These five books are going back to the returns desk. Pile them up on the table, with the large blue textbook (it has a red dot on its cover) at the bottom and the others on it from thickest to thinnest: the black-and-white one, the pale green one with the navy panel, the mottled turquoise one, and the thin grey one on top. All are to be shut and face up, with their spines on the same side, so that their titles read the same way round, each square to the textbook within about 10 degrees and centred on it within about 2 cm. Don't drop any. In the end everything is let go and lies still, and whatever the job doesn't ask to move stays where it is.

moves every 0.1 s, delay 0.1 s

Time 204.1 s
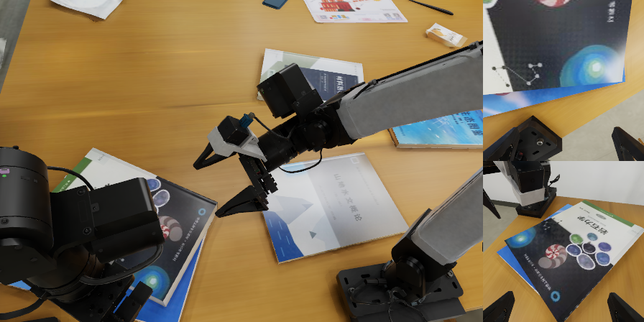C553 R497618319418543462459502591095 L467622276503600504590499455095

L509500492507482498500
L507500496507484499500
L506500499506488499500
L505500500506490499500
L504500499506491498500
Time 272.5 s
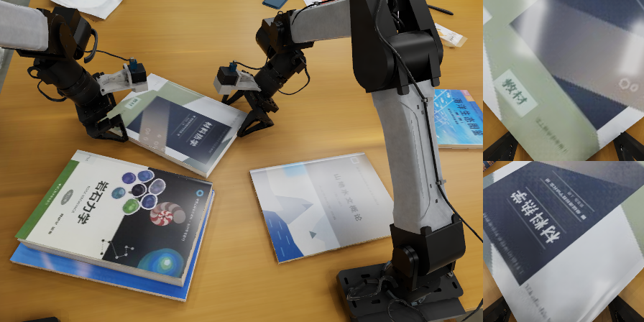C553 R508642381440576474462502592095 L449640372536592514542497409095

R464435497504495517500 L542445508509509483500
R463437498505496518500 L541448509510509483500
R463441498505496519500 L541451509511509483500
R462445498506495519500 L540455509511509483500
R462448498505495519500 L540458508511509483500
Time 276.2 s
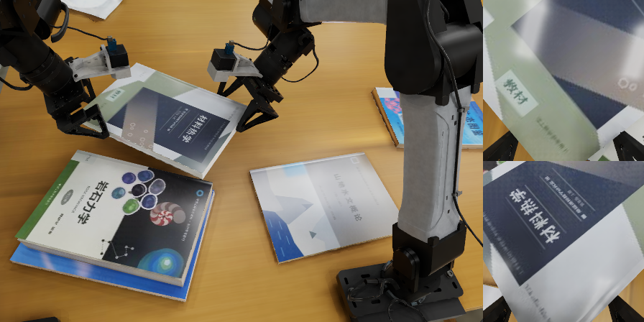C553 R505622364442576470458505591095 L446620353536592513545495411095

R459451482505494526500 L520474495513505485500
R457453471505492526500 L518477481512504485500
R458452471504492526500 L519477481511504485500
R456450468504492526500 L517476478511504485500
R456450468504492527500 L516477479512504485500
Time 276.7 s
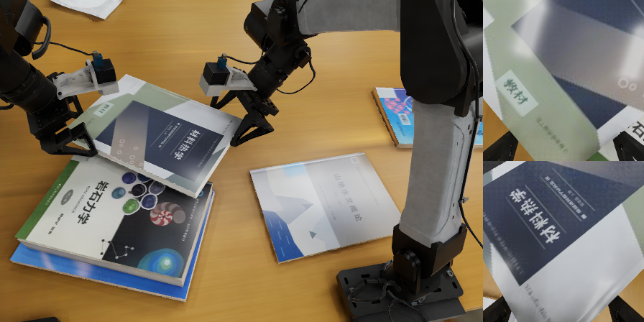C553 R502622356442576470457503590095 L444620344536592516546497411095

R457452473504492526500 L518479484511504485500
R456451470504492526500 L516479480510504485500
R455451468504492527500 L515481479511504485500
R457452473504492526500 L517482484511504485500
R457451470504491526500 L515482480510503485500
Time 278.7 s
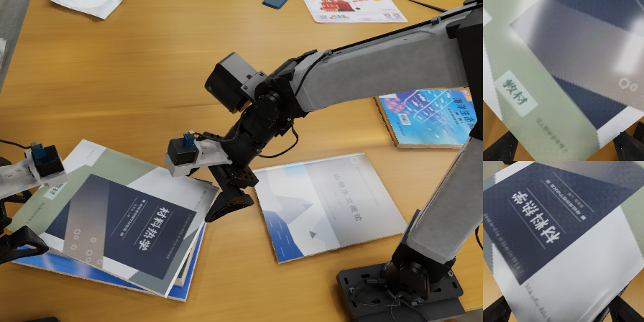C553 R493627320444575465452504587095 L435626305534592517551497414095

R459474505506493523500 L521503507507502485500
R460469509508493520500 L520497505504501489500
R460468512509493518500 L519495502501501493500
R460466514509493517500 L518494500499500495500
R460467516510494516500 L517493499498499497500
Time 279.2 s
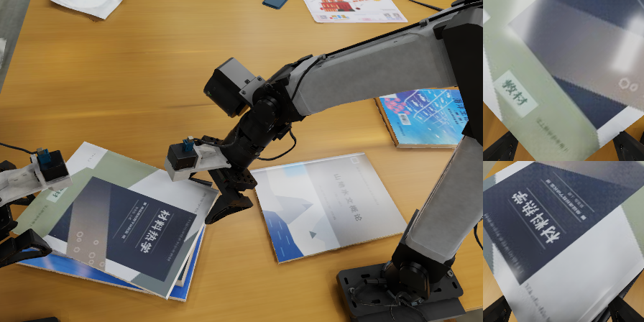C553 R493629321446577466450503587095 L435628305531594517552498414095

R459467517511491515500 L518494498496497499500
R457468518511488515500 L519494498495494502500
R456468517510489516500 L518495499496494500500
R456469515509489518500 L517496500496494500500
R455470512507490519500 L517496502496494500500
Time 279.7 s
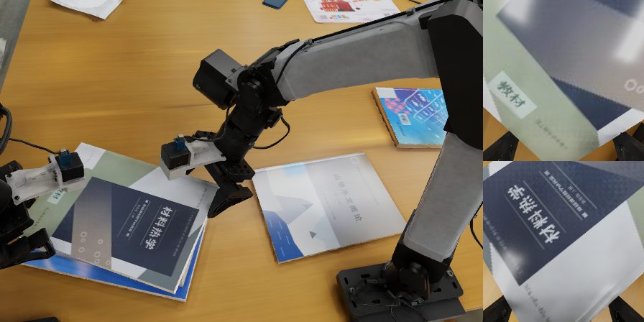C553 R493629324455582466445504583095 L436628304517598511557500418095

R455470511507491520500 L516496504497496498500
R455470509506492522500 L516497505500497494500
R456470508505493523500 L516497506502498491500
R455470508505494523500 L516497506502499491500
R455470507505494523500 L516497506503499490500
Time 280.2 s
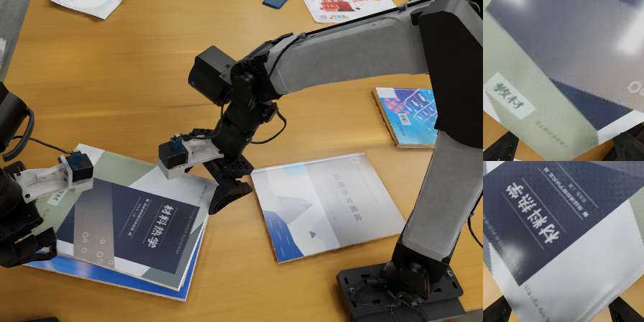C553 R493629324457584466443504582095 L436628303510599507559500419095

R455470507505494523500 L516497506503499490500
R455470508505494523500 L516497506503499490500
R455470507505494523500 L516497506503499490500
R455467504503493523500 L516492512505499490500
R455466501502492524500 L517488516507499490500
R455465500502492524500 L517486518508499489500
R452464503502492525500 L515488518508498490500
R450464505503492525500 L513489518509498490500
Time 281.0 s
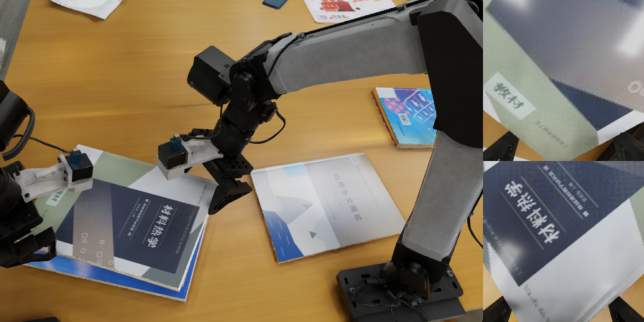C553 R493629324458584465442504581095 L436627302509599505560498420095

R448463507503491526500 L512490519509498490500
R447463508503492526500 L511491519509498490500
R446463508503491526500 L510491519510497490500
R445463508503491526500 L509491519510497490500
R446463508503491526500 L510491519510497490500
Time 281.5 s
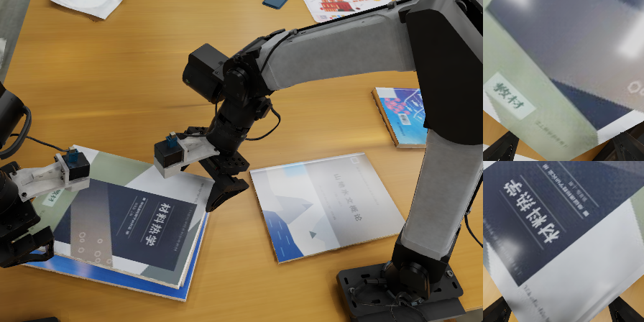C553 R491629326459584464439504579095 L435627302509599504562498422095

R449464505502492526500 L512491520510498490500
R453464503501493525500 L514491521511499490500
R453464502501493525500 L514491521511500490500
R453464502501493525500 L514491521511500490500
R453464502501493525500 L514491521511500490500
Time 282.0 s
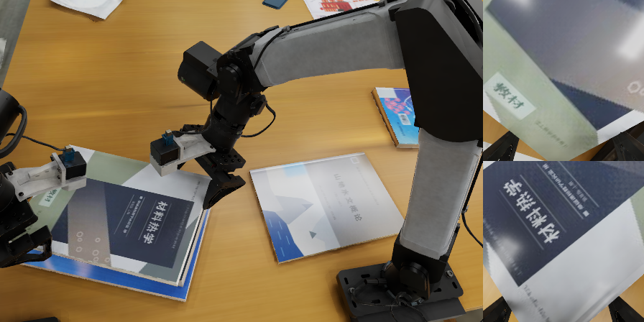C553 R490629327460584464438504579095 L434626302509600504563498423095

R454464502501494526500 L515491521511500490500
R454464501501494526500 L515491521511500490500
R454464501501494526500 L515491521511500490500
R454464501501494526500 L515491521511500490500
R454465501501494526500 L515491521511500490500
R462473502501495522500 L510496518509499494500
R470481503501497518500 L506501515507498498500
R478488503501498514500 L501505512506497502500
R485496504501500511500 L497509509504496505500
R493498506501500509500 L492509503503496505500
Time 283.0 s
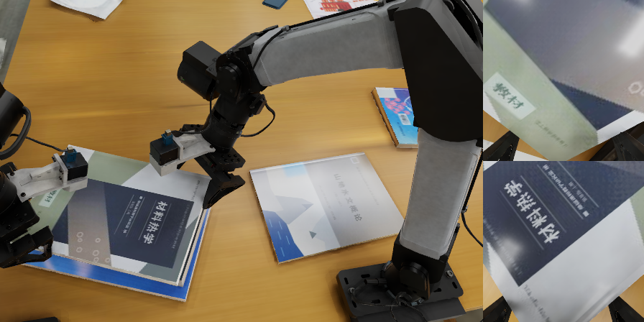C553 R490629327459584464438504579095 L434627302506600504563499423095

R500500508501500507500 L486509498502497505500
R505497510501500506500 L483507494502497503500
R509494512500500505500 L481506491501498502500
R508484510500499505500 L484497491500498502500
R506474507500499505500 L488488492499499503500
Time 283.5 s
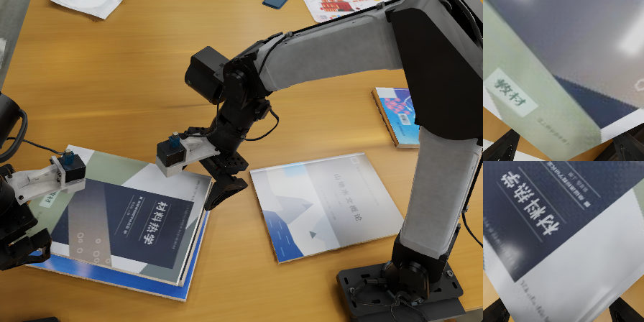C553 R492631328457583464439503580095 L433627302507600507564501423095

R503463503500498504500 L490481491498499504500
R500454504501498505500 L489474494499498504500
R499460515501503504500 L490480497499496504500
R502472522500508501500 L490488497498495504500
R508485533499515498500 L491494501497492503500
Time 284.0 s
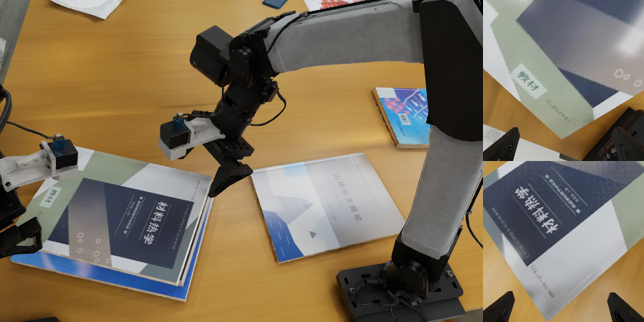C553 R492622331456583465440502580095 L433619303509599508562501422095

R511491543498521495500 L492495505497490503500
R509493536499517496500 L492497505498491503500
R510496538499518494500 L492499507498490503500
R513500540499520493500 L492501508498489502500
R511501535499517494500 L492502507499490503500
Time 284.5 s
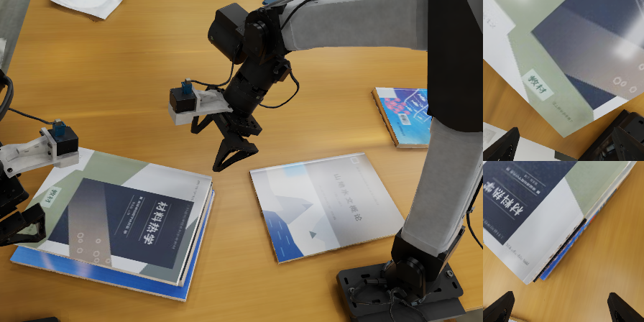C553 R496620343453584473460507591095 L434618306510599505567497426095

R514505538500518493500 L492502509500490503500
R515509541500520493500 L492501511500489503500
R513509537500517494500 L492501511500490503500
R516511540500519495500 L493501513501490503500
R517511544501520495500 L493501513501490502500
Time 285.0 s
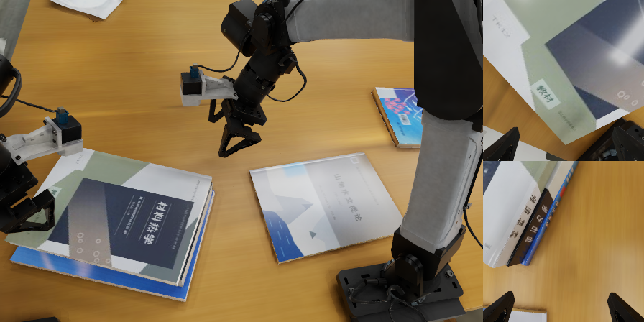C553 R502624353456587480482513597095 L436618309512599505572495431095

R514508540502518496500 L493500512500491503500
R517504544502520496500 L493500514500490502500
R519500546502521495500 L493500515500489502500
R516497540502518497500 L492501511500490503500
R520498541502519496500 L493500512500490503500
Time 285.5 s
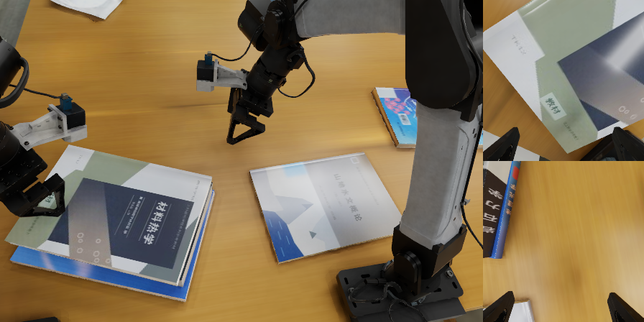C553 R509627366458590489507515599095 L437617314514599505576492436095

R525500541501521495500 L493498513500489503500
R521500536501518496500 L493498512500491503500
R525499538501519495500 L492499513500490503500
R528499538500521495500 L493499513500490503500
R524499534500518496500 L492500511500490503500
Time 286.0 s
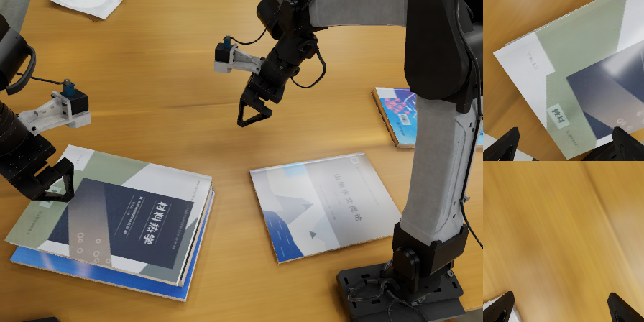C553 R516628377461592497530515594095 L439616319516599505580490441095

R526500533500518495500 L492499511500490503500
R527500531500518495500 L492499511499490503500
R527499531500518495500 L492499511499491503500
R521499524501513497500 L491501507499492503500
R520499521501511497500 L490502504499493503500
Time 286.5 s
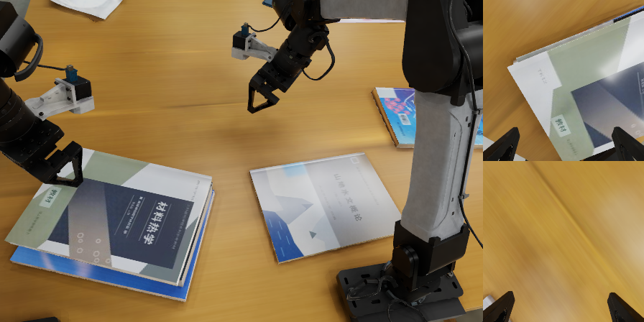C553 R525628386465594504550515585095 L441615324518598506584488446095

R518499519501510497500 L490502505499493504500
R518499519501510497500 L490501506499493504500
R516498519501509498500 L489501506500493504500
R516498518502508498500 L489501504500494504500
R515498517502507498500 L489502503499494504500
